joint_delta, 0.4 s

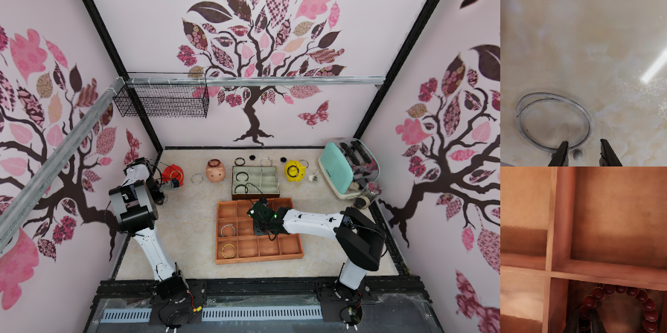R joints 56 100 60 -28 10 47, 237 -10 33, 34 18 -92, 15 -98 -14, 10. L joints 23 122 95 -61 1 84, 374 470 31, 1 1 -100, -86 -50 -1, 26. Camera -123 47 883, 64 -1 -77, -1 -100 0

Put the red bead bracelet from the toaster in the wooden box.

R501502495507502494490 L500521475531500500501
